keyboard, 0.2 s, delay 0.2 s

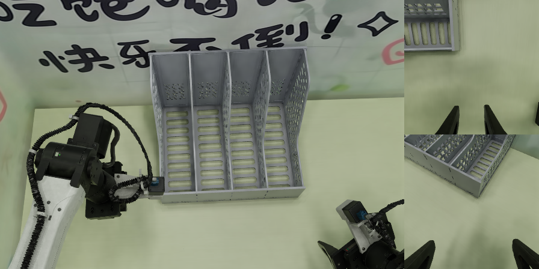R 280 911 146, -41 71 57, 82 1 58, 93. L -161 880 202, 23 97 -2, 4 -3 -100, 29. Camera 1050, 0 93 36, 100 0 0

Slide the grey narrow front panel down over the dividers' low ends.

L> r1 s1
